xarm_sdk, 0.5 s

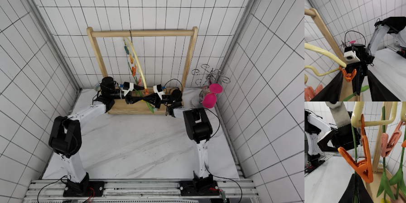R 429 -15 237, -3 100 9, 100 2 4, 3. L 404 -3 310, 5 -100 0, -93 -4 -35, 53. Camera -134 -53 879, 64 0 -76, -1 -100 0
right.set_servo_cartesian([429.4, -15.2, 237.2, 22.9, -84.1, -111.4])
right.set_gripper_position(30)
left.set_servo_cartesian([404.5, -3.2, 310.4, -90.8, -69.3, -176.5])
left.set_gripper_position(486)

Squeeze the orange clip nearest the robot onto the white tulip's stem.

right.set_servo_cartesian([432.0, -16.4, 238.2, 24.2, -84.0, -113.7])
right.set_gripper_position(0)
left.set_servo_cartesian([416.3, -7.8, 300.5, -92.0, -69.9, -174.5])
left.set_gripper_position(490)
